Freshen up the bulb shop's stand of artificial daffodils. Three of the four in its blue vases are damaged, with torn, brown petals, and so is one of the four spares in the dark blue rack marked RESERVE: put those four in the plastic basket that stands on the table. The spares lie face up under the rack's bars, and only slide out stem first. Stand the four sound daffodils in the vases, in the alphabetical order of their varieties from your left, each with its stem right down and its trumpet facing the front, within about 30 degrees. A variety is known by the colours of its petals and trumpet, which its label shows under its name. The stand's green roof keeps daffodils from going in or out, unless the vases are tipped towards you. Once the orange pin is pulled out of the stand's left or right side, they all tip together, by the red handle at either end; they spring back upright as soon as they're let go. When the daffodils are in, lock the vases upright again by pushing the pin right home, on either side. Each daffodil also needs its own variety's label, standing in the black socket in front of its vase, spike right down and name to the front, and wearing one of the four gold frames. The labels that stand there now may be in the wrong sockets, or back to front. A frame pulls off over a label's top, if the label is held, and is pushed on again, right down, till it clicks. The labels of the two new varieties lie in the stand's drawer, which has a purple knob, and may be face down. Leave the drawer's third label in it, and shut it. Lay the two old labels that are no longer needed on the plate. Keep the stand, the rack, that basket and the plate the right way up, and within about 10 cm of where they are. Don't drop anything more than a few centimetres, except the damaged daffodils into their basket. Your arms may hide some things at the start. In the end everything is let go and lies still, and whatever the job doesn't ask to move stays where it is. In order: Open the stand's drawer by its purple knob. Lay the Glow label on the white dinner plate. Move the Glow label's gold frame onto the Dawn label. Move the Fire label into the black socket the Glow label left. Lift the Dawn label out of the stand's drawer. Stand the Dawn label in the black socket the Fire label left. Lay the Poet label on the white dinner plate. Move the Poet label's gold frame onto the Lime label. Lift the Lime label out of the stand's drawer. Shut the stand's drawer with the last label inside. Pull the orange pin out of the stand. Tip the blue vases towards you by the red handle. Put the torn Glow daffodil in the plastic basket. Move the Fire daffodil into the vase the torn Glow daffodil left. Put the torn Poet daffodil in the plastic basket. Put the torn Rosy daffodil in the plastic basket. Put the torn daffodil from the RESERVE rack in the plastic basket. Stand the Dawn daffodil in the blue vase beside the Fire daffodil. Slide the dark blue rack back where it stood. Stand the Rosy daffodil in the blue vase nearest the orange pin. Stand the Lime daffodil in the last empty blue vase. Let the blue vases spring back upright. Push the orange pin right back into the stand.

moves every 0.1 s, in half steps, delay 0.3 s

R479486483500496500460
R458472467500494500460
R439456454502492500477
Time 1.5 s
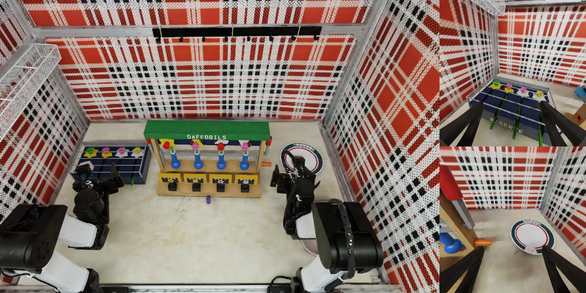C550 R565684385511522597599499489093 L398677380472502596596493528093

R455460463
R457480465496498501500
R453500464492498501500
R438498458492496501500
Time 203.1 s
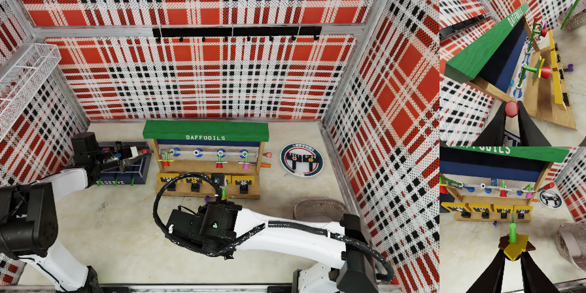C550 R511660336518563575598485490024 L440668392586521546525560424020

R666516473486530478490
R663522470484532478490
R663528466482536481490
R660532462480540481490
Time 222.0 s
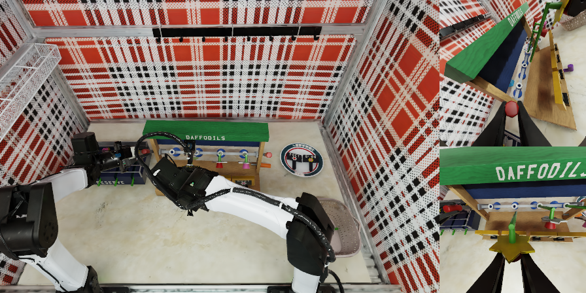C550 R481661366498564577600506498024 L440668392586522546525560424020

R495494517
R491498516500500502490
R488500514
R488502510
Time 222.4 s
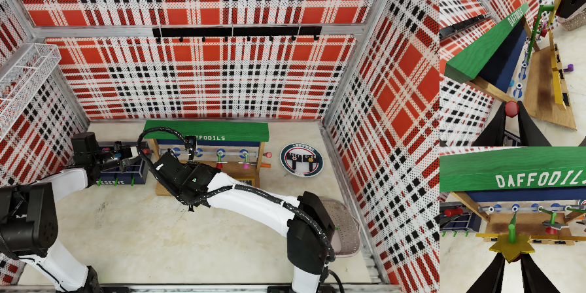C550 R481661369496564577600508499024 L440668392586522546525560424020

R491512508
R491516506
R491516506
R491516506
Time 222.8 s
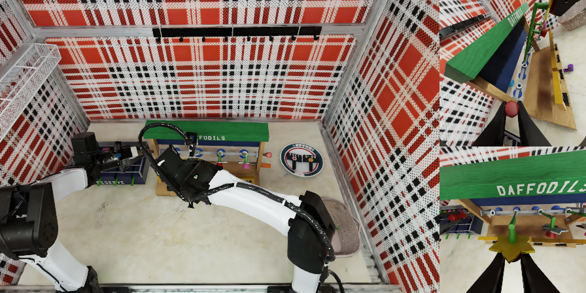C550 R480659370495563577600510499024 L440668392586522546525560424020

R491516506
R492514503
R496508503
hold
hold
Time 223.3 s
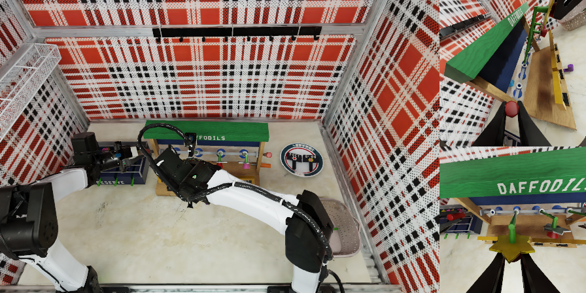C550 R480661370496564577600508499024 L440668392586522546525560424020

hold
hold
hold
hold
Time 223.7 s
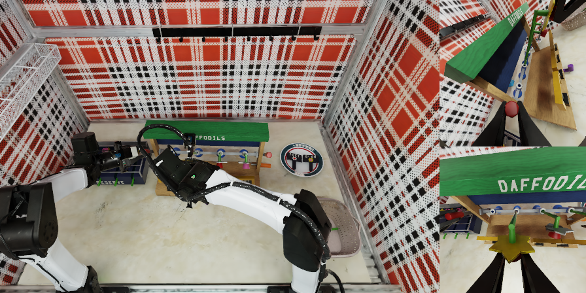C550 R479661370495564577600508499024 L440668392586522546525560424020

R498502502500502498490
R499506504
R499510508
R501516508499504496490
R502516510
R500514510499504496490
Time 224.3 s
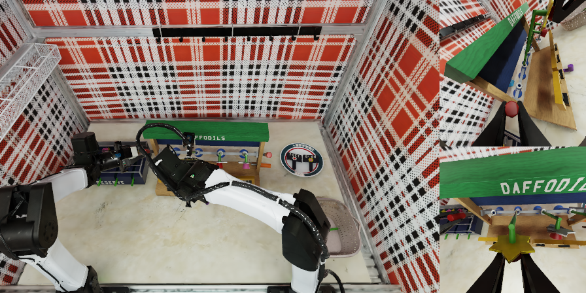C550 R479661371495564577600509499024 L440668392586522546525560424020

R501508506
R499506504
hold
hold
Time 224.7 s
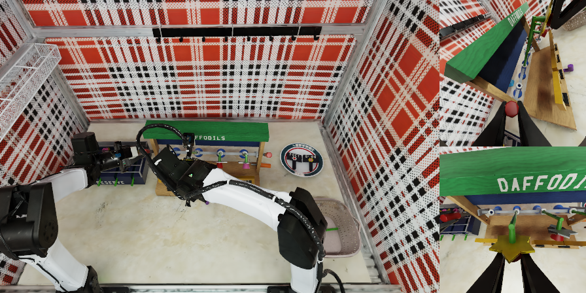C550 R479663372497565576600507498024 L440668392586522546525560424020

hold
hold
hold
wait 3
R505504503
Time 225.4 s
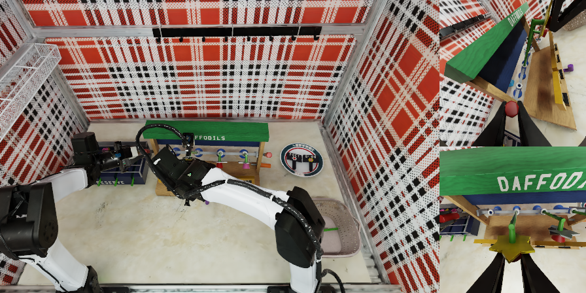C550 R479663373498565576600507497024 L440668392586522546525560424020

R507510505500500502490
R505512507
R506516509502498502490
R506518509
R506518509
R504516510
R504518510
R504520511
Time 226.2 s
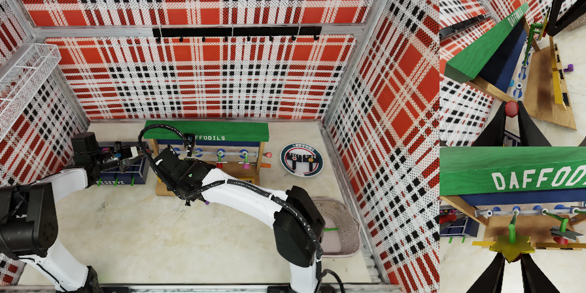C550 R479665374498564577600508497024 L440668392586522546525560424020

R504522513
R505524515
R503526516
R503526516
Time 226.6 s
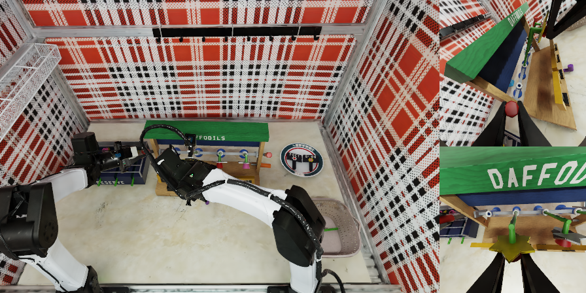C550 R479667375497564577600508497024 L440668392586522546525560424020

R503526516
R502524514
R502524514
R504524513
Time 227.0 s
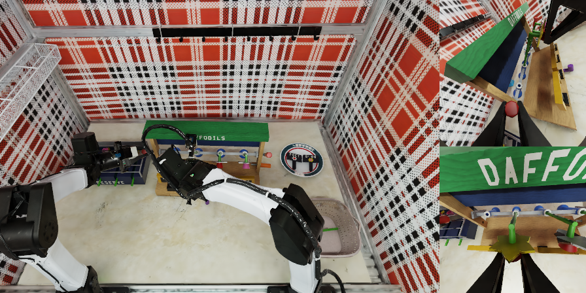C550 R479669377497564577600508497024 L440668392586522546525560424020

R504526513
R504522511
R503518508
R503514506
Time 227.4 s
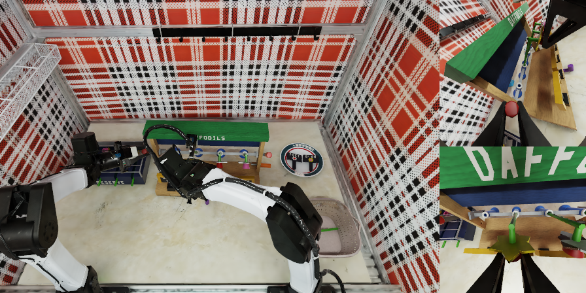C550 R479671379497564577600508497024 L440668392586522546525560424020

R503512504
R502510502
R502506500
R502504498
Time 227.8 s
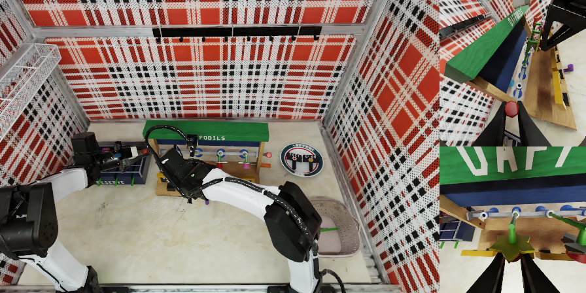C550 R479672380497564577600508497024 L440668392586522546525560424020

hold
hold
hold
hold
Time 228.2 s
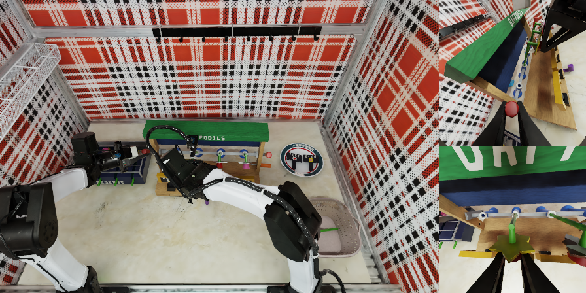C550 R480673380497563577600508498024 L440668392586522546525560424020

R500500498498498500517
R502502498498498500517
R502500498498500500515
hold
R500496498
R500496498
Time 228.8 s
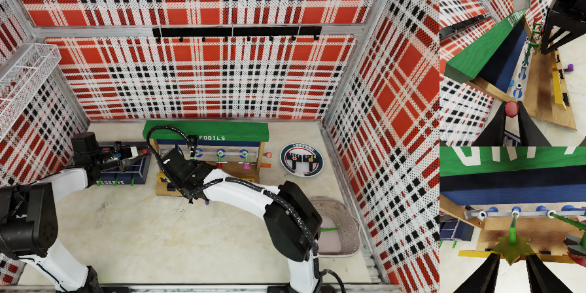C550 R480674380496564577600508498039 L440668392586522546525560424020

R497494482
R492492465500498502500
R500496443
R507496422502500500500
R540486440506504499500
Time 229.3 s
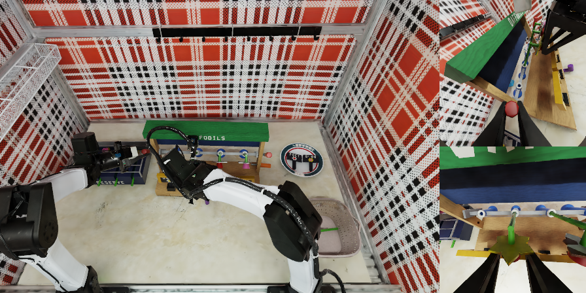C550 R480675378497565576600507499039 L440668392586522546525560424020

R568478470510510498500
R584476493511512496500
R564474507512512498500
R550476510512510498500
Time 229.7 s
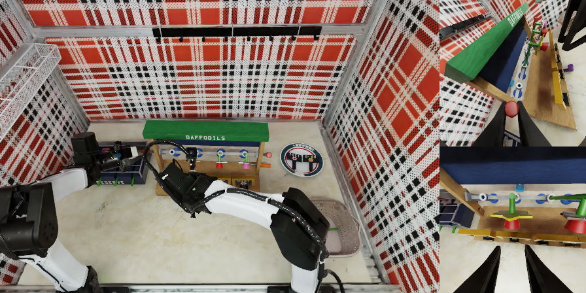C550 R483677368496567575600504501039 L440668392586522546525560424020

R541482505512506498500
R543486503510506496500
R539480503510504498500
R532476507512504500500
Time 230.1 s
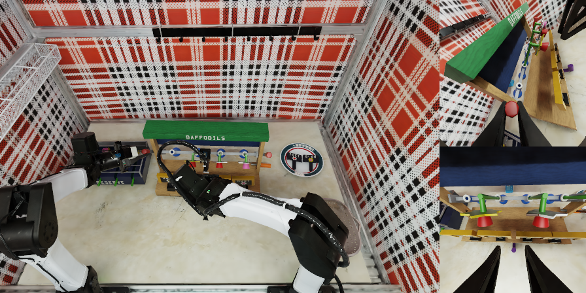C550 R492676368501565576600502497039 L440668392586522546525560424020

R527480505510504498500
R523482506510504498500
R523482506510504498500
R525484504510504498500
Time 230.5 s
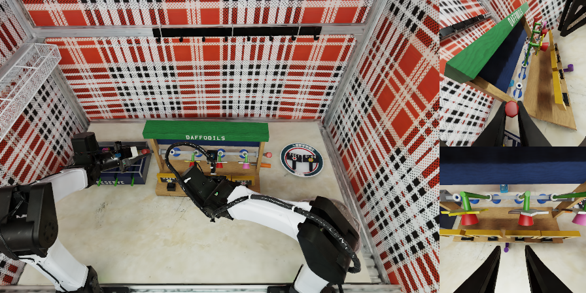C550 R498676367503564576600501496039 L440668392586522546525560424020

R523480504510504498500
R515480505510504500500
R509480507508504501500
R507482507508504501500
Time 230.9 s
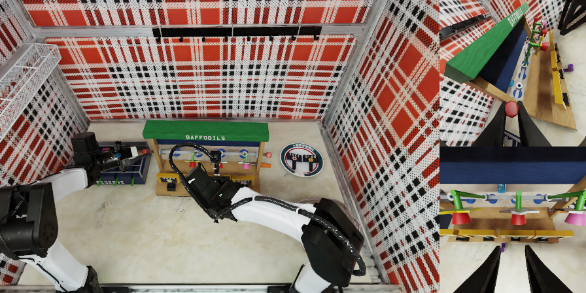C550 R500676367504564577600499495039 L440668392586522546525560424020

R507482507508504501500
R507482507508504501500
R507484505506502501500
R505488503
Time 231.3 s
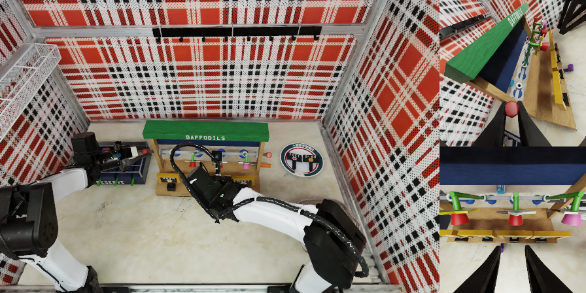C550 R501676367504563577600499495039 L440668392586522546525560424020

R502496502
hold
R500504500
hold
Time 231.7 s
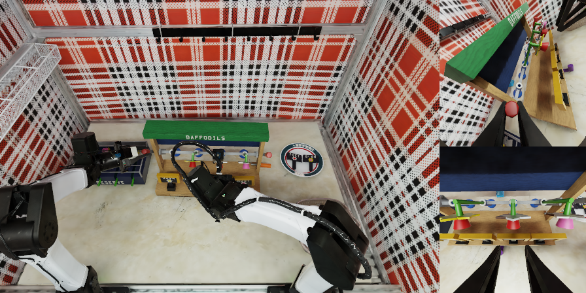C550 R502673368505561579600500494039 L440668392586522546525560424020

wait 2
R501496516
R503492530
R501486538
R489486530
R480496526
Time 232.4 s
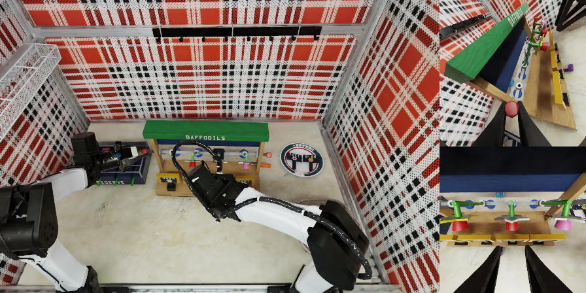C550 R504673370507561579600499493039 L440668392586522546525560424020

R479506522498494502500
R482510523
R481506520
R481506520499496504500
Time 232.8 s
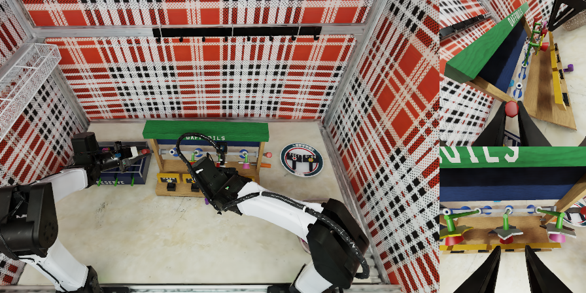C550 R505672374507560580600499492039 L440668392586522546525560424020

R479506520499496504500
R479510522499496504500
R481510522499496504500
R481506518499496504500
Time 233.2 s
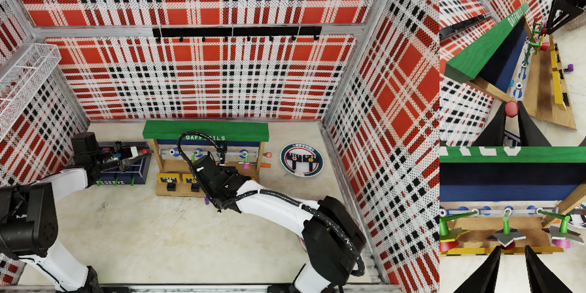C550 R505673376508560580600498492039 L440668392586522546525560424020

R480502512499496504500
R479502508499496504500
R481500507499496504500
R481500507499496504500
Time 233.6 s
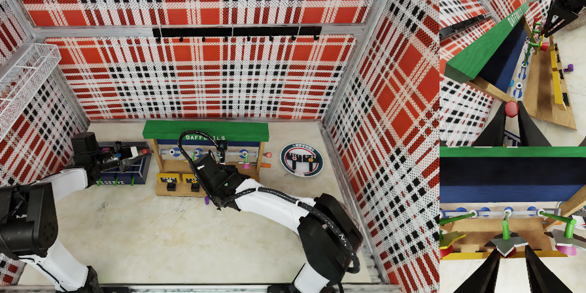C550 R505674377508560580600498492039 L440668392586522546525560424020

R481500507499496504500
R483500505
R488502502
R494500501
hold
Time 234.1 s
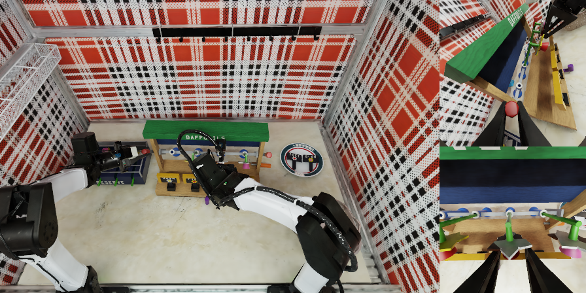C550 R503674378506560580600499493039 L440668392586522546525560424020

hold
hold
hold
hold
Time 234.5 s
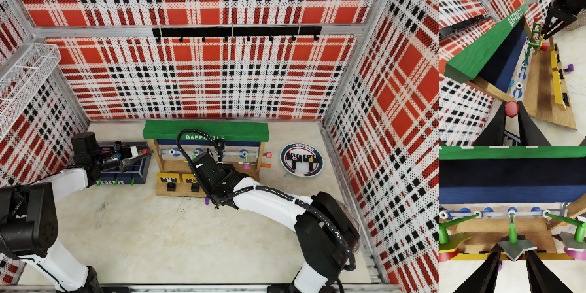C550 R503674378505560579600500493039 L440668392586522546525560424020

R500500500500500500461
R500500500500500500461
R500500500500500500478
R500500500500500500477
R500500500500500500477
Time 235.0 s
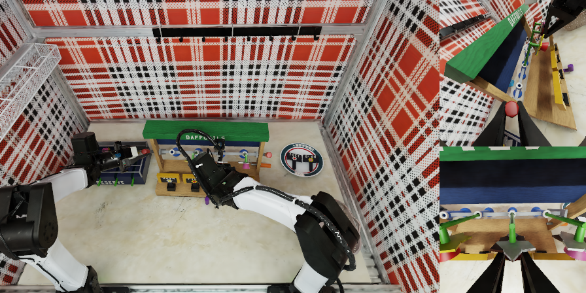C550 R503674378505560579600500494024 L440668392586522546525560424020

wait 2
R497484484
R495468470
R496450456
R498434443
R499422433
R500418429
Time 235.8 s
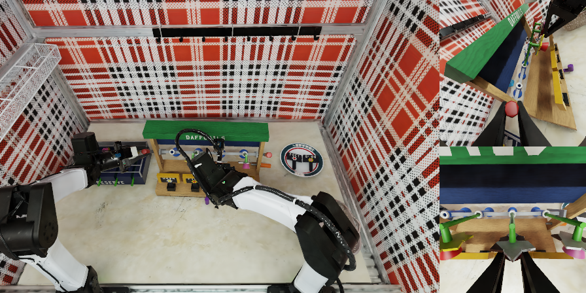C550 R502672377507561579600498493024 L440668392586522546525560424020

R501438447
R502462467
R509482480
R514494487
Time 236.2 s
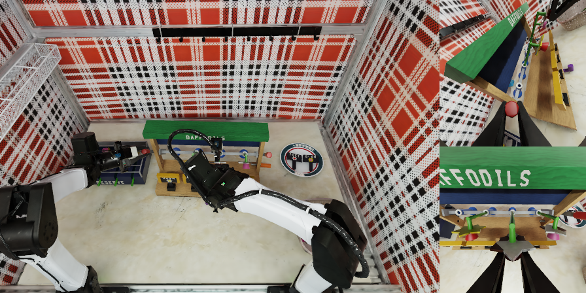C550 R501662369506560580600498494024 L440668392586522546525560424020

R512492488
R512490488
R510490490
R507492493
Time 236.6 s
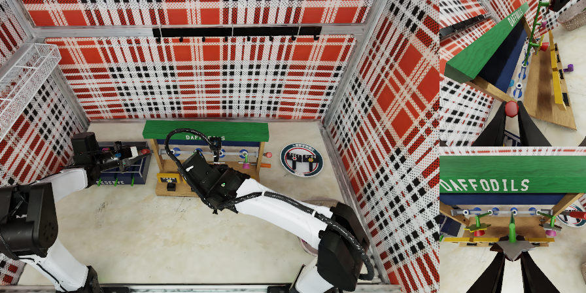C550 R500661368505561579600499494024 L440668392586522546525560424020

R503498495
R502504498
R502506500
R502504502
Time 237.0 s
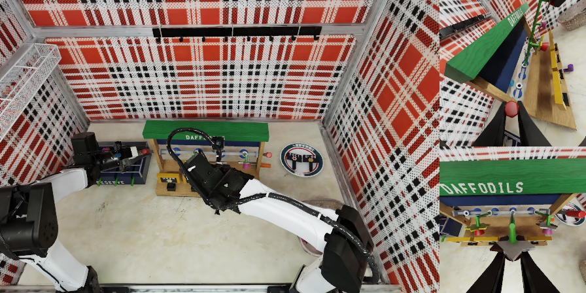C550 R501659367505560580600501493024 L440668392586522546525560424020

R502504502
R502504502
R502504502
R502504502
R502504502
R502504502
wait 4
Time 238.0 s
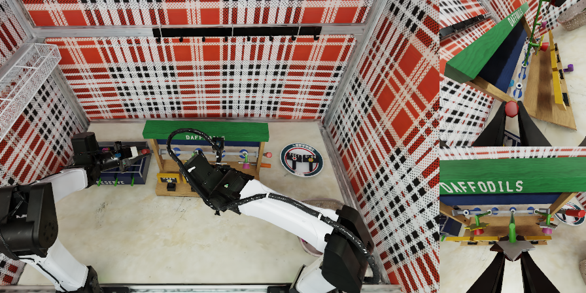C550 R502659366505561579600500493024 L440668392586522546525560424020

R498492464
R496484428
R500494396498498498490
R515504388
R555496395497508492490
R582482402493512485490
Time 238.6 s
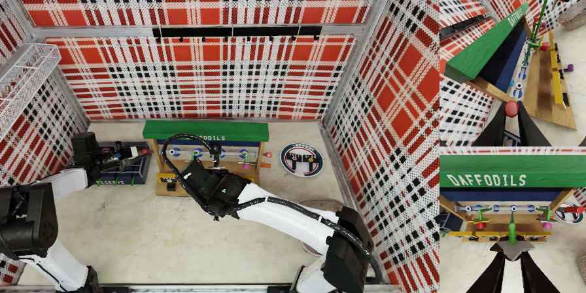C550 R499659358503560580600499497024 L440668392586522546525560424020

R615472415492516479490
R637468421490520475490
R653478437489524473490
R661490448489526470490
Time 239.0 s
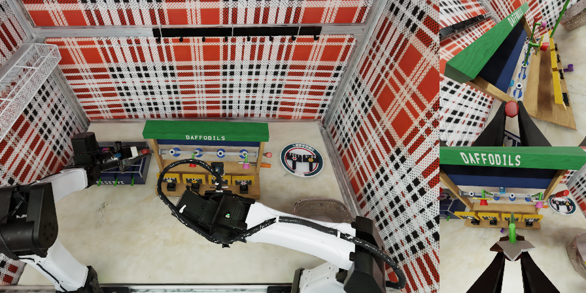C550 R506658342507563578600494496024 L440668392586522546525560424020

R667506457486528468490
R670520460484530466490
R666528465484534468490
R661532466483536471490
